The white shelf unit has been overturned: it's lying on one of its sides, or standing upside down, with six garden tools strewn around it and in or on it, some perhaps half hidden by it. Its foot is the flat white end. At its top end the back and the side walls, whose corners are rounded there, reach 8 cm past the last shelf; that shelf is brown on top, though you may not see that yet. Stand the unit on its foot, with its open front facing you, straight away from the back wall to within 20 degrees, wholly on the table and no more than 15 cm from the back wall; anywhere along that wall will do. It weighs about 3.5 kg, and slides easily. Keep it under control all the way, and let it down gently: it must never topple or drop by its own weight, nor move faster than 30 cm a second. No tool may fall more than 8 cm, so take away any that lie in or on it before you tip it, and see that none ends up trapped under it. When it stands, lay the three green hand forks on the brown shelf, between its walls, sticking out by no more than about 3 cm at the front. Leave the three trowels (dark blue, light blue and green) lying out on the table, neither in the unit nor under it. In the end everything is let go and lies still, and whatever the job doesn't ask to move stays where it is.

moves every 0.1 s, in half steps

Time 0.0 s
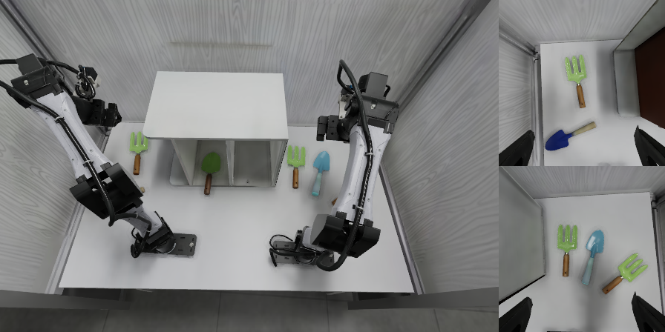C561 R563653363502589546600501493092 L396651374504587549600500493092

L514502478498500506460
L527502452494500513460
L540498432496500520478
L548488425498500527500
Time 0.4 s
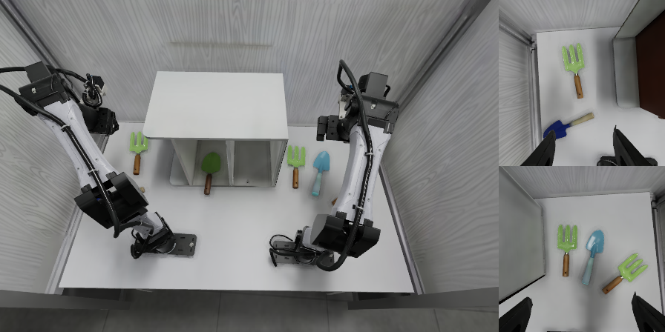C561 R563653363502589546600501493092 L401654366500589545600504492051

L546490424498500527500
L545496428496500526500
L545504431496498523500
L548506431496498523500
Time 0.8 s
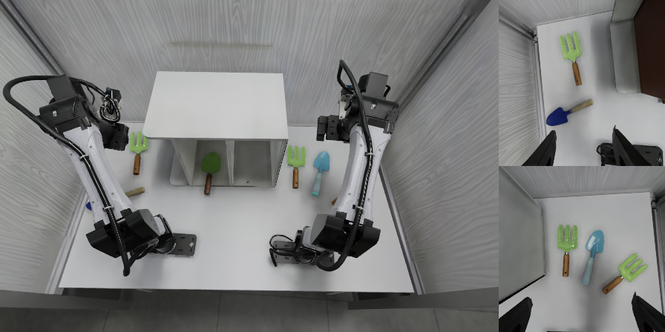C561 R563653363502589546600501493092 L410653355490589544598517489050

L529502451497496516500
L531504458500496513500
L543510458502498513500
L554514454502500513500
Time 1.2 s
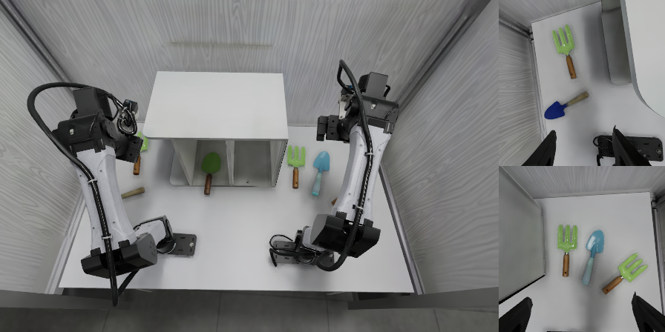C561 R563653363502589546600501493092 L419655348486589544596523483050

L559508453508500509500
L555512457510498506500
L532510472509492505500
L529514478510490501500
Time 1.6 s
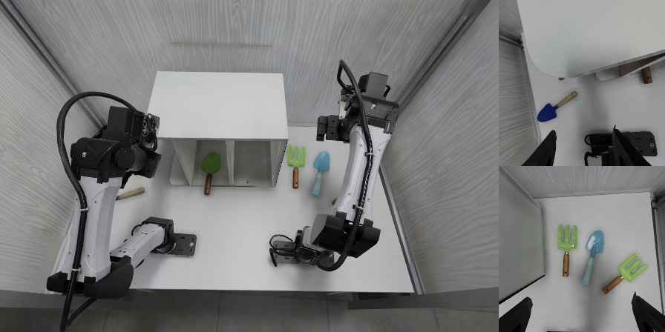C561 R563653363502589546600501493092 L431657342488586549593527476050

L537516479514494499500
L548524475515500495500
L548526478521498491500
L545534481522494487500
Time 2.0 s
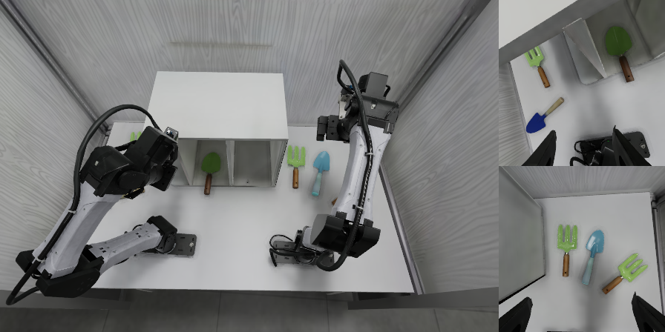C561 R563653363502589546600501493092 L442663337496584554590526465050

L544540485523492483500
L525528495521486484500
L521534503521484481500
L528544508521484478500
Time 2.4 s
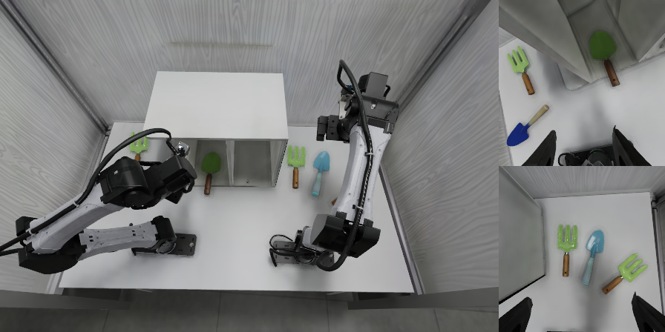C561 R563653363502589546600501493092 L449671334503581559590523464050

L532558506518488479500
L528562511514484480500
L524564515510482482500
L523568517509482484500
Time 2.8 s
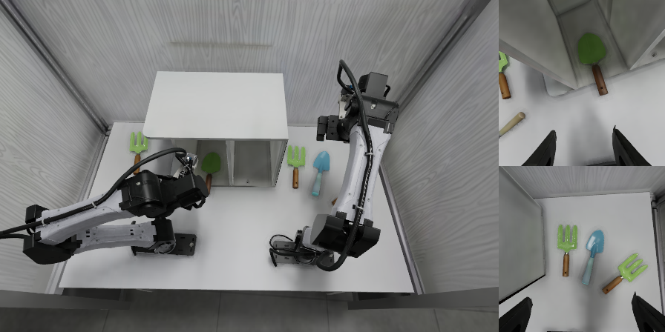C561 R563653363502589546600501493092 L455684335507578562594516470050

L512542513506486490500
L511542518505484491500
L520548525505482488500
L521568528501480493500
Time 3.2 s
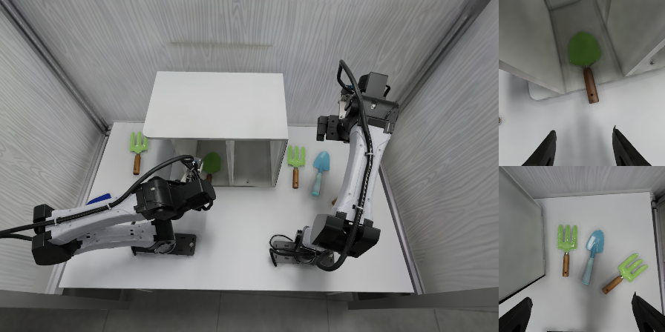C561 R563653363502589546600501493092 L460693338508576564597509476050

L507550519500484497500
L504546520497486497500
L509542521496486492500
L510548519495486493500
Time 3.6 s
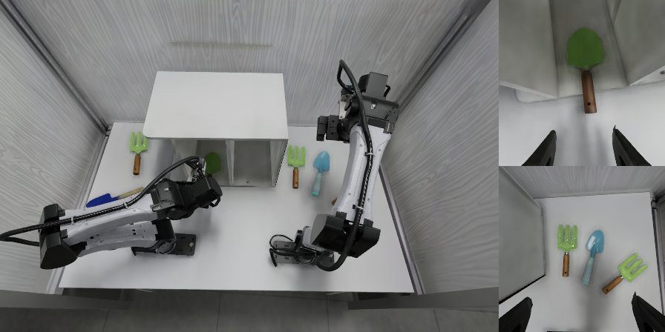C561 R563653363502589546600501493092 L462701342505577564599506485050

L507544514494490495500
L507536511495492496500
L504524508495494496500
L502520507497494497500
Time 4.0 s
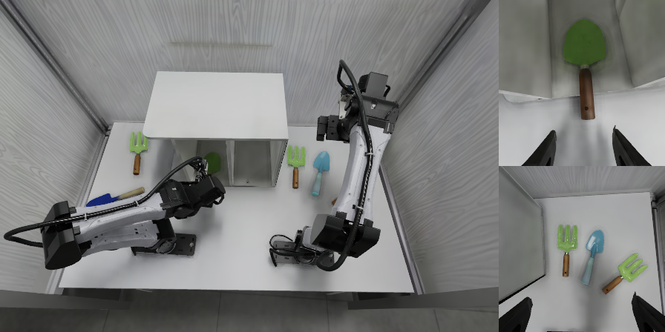C561 R563653363502589546600501493092 L463706343504578563599504488050

L502516507498494496500
L504518508498494496500
L504518508498494496500
L504518508498494496500
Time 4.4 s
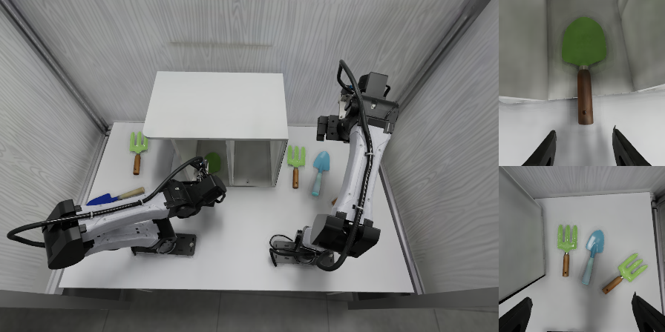C561 R563653363502589546600501493092 L464709345504578562600502491050

L502516507498494496500
L502512504498494496500
L500506503
hold
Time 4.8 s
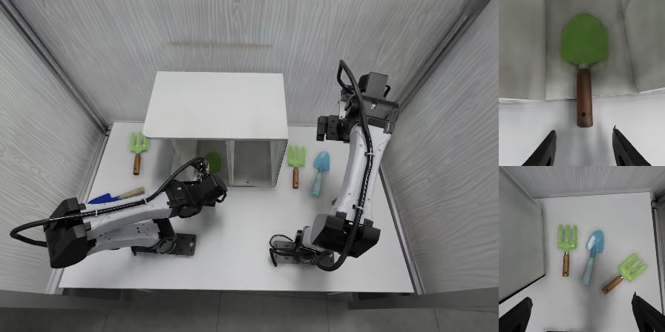C561 R563653363502589546600501493092 L464710345503579561600502492050

hold
hold
L501518514
L501536524
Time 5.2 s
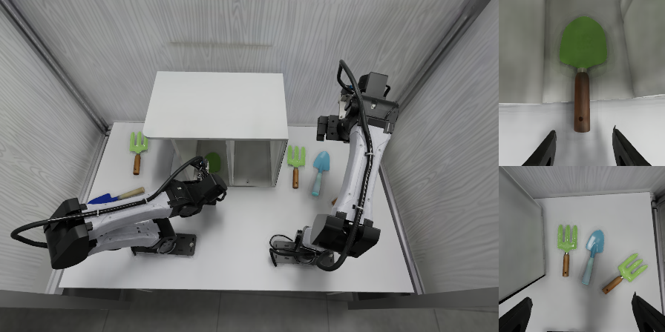C561 R563653363502589546600501493092 L465711347505578563600498495050

L498554530
L497562531496506507500
L496554526495510509500
L496546517495510509500
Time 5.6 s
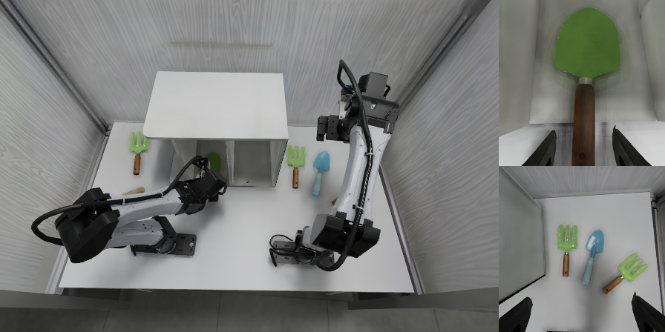C561 R563653363502589546600501493092 L465721353503578562600499497050

L499526507496510507500
L500514500498508506500
L501504498497506503500
hold
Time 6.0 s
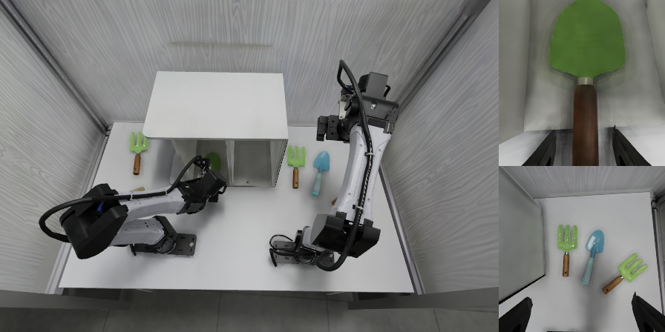C561 R563653363502589546600501493092 L464723353503579561600500494050

hold
hold
L502498501502502501460
L502498501502502501460
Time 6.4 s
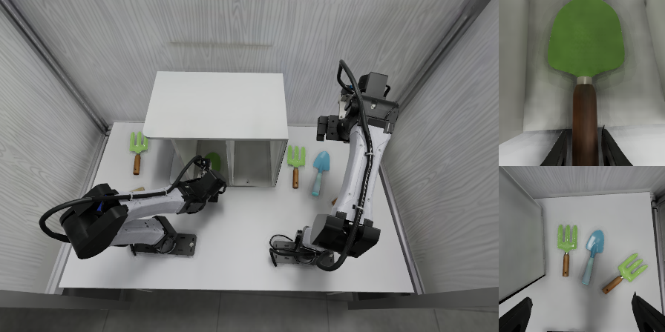C561 R563653363502589546600501493092 L465723353503580561600501493026

L502498501500502500470
L500498503500500500479
L500498503501500498479
L502498501501500498479
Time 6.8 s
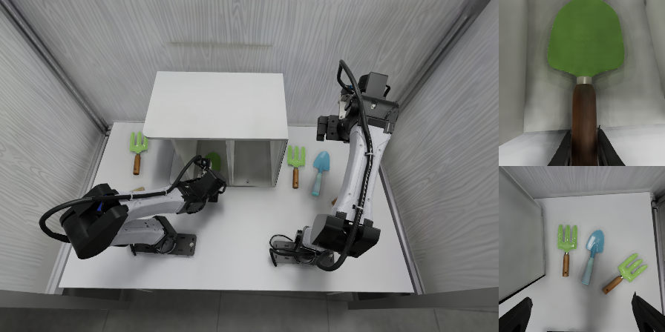C561 R563653363502589546600501493092 L464723353503580561600501493022

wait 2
L500474500
L500452500
L505436504
L518424516506500492490
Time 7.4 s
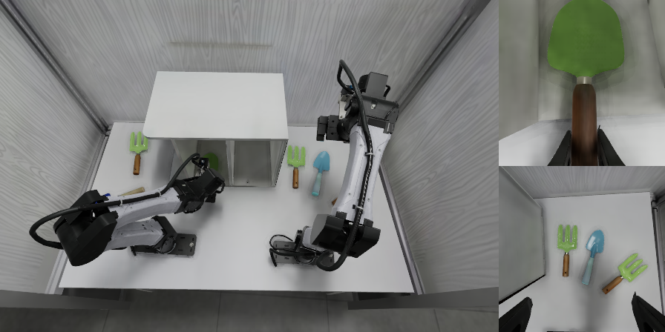C561 R563653363502589546600501493092 L463719351502581559600504492022

L518442516506500492490
L515462513505500494490
L511476509
L509480508
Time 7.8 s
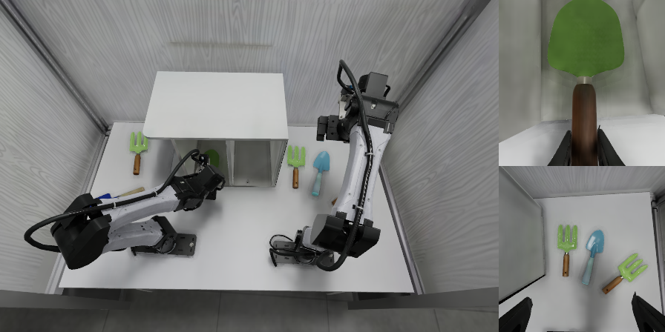C561 R563653363502589546600501493092 L464716352503580559600502492022

L508478509
L509478511
L508482509
L505490504
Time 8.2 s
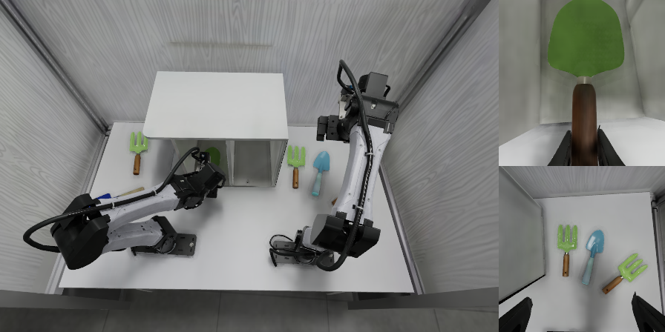C561 R563653363502589546600501493092 L465714353504580560600501492022

L502496501
hold
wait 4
L502494473495498503490
L505486444489496504490
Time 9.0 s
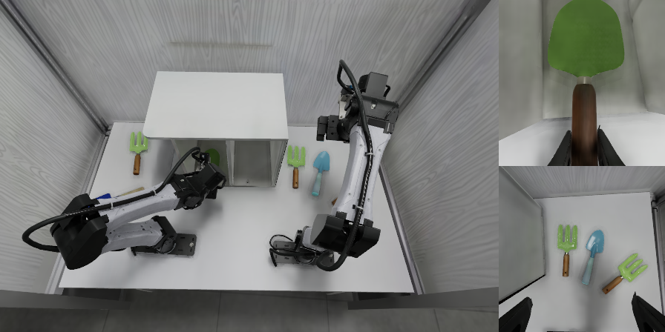C561 R563653363502589546600501493092 L464714350502582557599504491022

L510478430489494501490
L511470431491490495490
L508472428491486495490
L508480454497486495490
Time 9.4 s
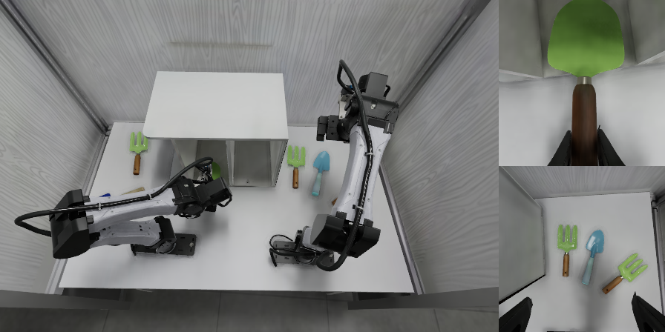C561 R563653363502589546600501493092 L465710336499587549599507488022

L503482453497488495490
L494482442493492499490
L491480427490496499490
L500484450492494494490
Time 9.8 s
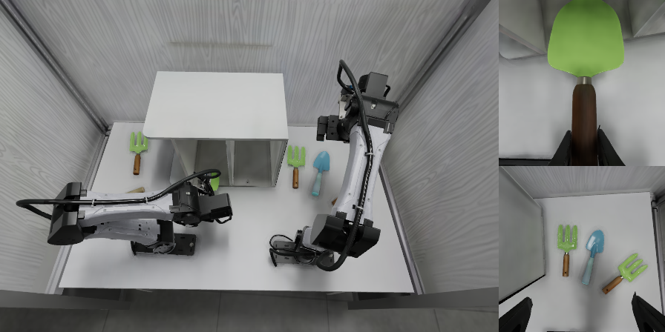C561 R563653363502589546600501493092 L464706326498589545599509486022

L503490444488500492490
L496492431484510497490
L496494428481514497490
L515500439482520493490
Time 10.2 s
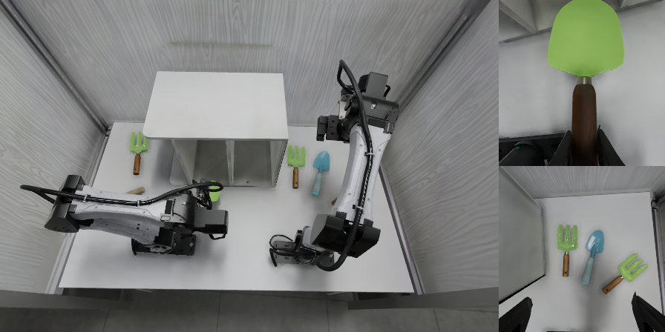C561 R563653363502589546600501493092 L464704317503592539597507477022

L528504448485528493490
L542510460490538494490
L556514469494544492490
L562518482499548492490
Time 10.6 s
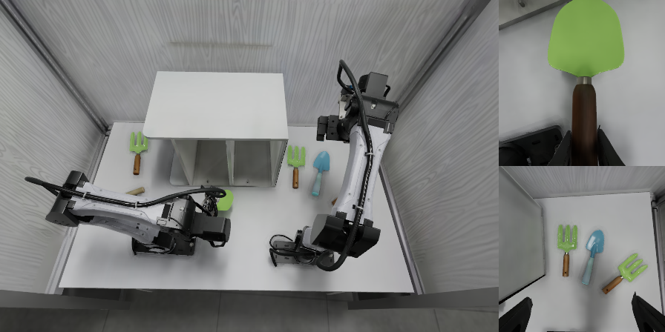C561 R563653363502589546600501493092 L473703311518593533592496461022

L562524492505552494490
L559534505511554499490
L552546516517554504490
L550552524520554507490
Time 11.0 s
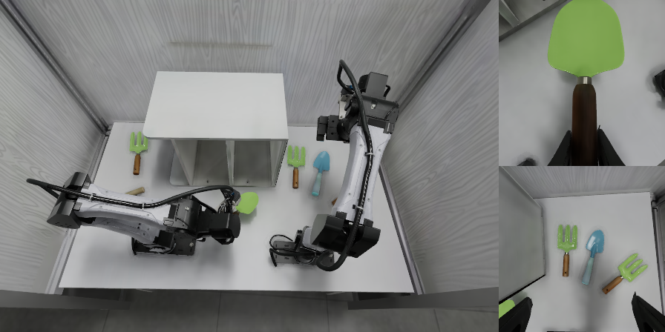C561 R563653363502589546600501493092 L488704312536588531579489440022

L550554527522554508490
L524550518517542511490
L524550518517542511490
L537552521516542506490
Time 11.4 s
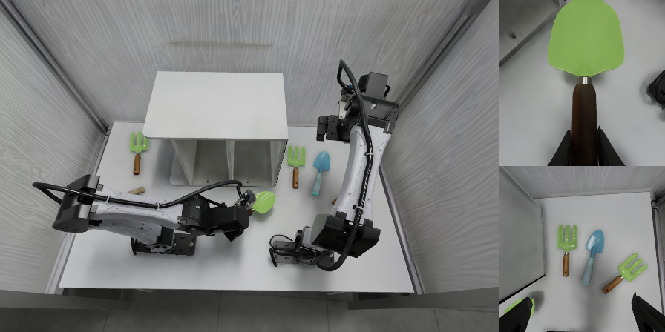C561 R563653363502589546600501493092 L498708316546583532566493425022

L530550517513536506490
L521558515513536509490
L522558514510536506490
L522558514510534506490
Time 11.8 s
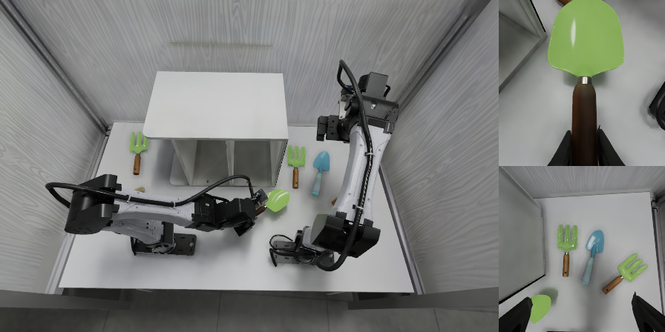C561 R563653363502589546600501493092 L507711321554578532554497416022

L506564502507528511490
L494564495502520510490
L487562491499514510490
L484556491498510509490
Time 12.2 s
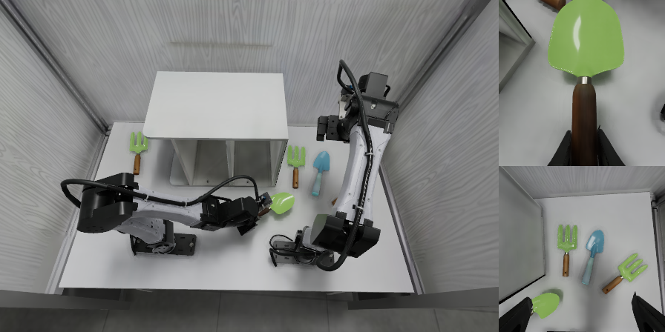C561 R563653363502589546600501493092 L510717322556577530547500412022

L482550493498508509490
L480548493498506509490
L478546492498504509490
L478548492495504509490
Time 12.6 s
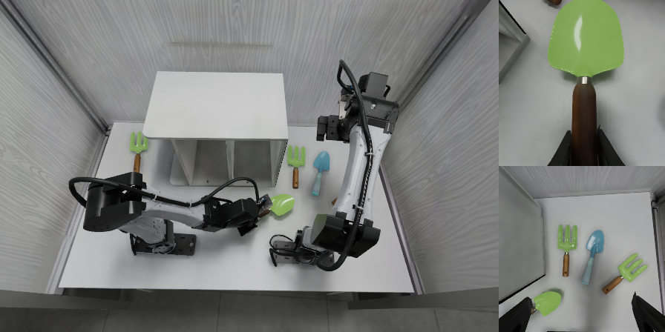C561 R563653363502589546600501493092 L510720323556577530545501411022

L479546490496502507490
L479542490496502507490
L478536492496502507490
L479530490496502507490
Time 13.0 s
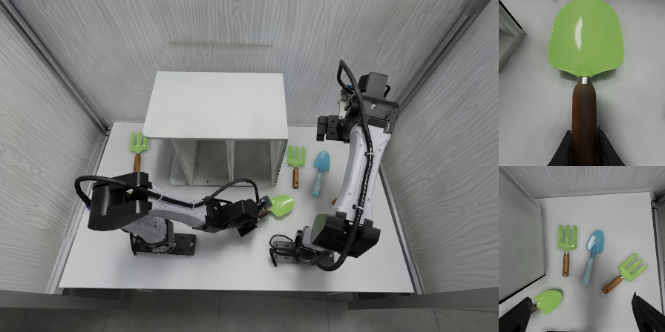C561 R563653363502589546600501493092 L510722323556577530545501411022

L481528489495504506490
L479528490495504506490
L479528490495502506490
L482522493496502507490
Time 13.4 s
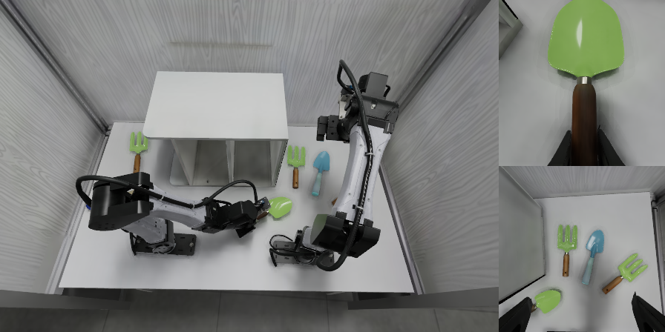C561 R563653363502589546600501493092 L508724322555579528545501411022

L493512496
L497504497
L497504500
L497502500
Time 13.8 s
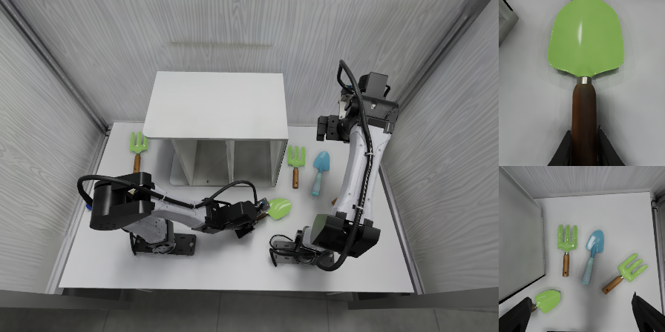C561 R563653363502589546600501493092 L508725322554580527544501410022

hold
hold
R500500500500500500460 L499500502500500500524
R500500500500500500460 L500500500500500500524
R500500500500500500479 L500500500500500500519
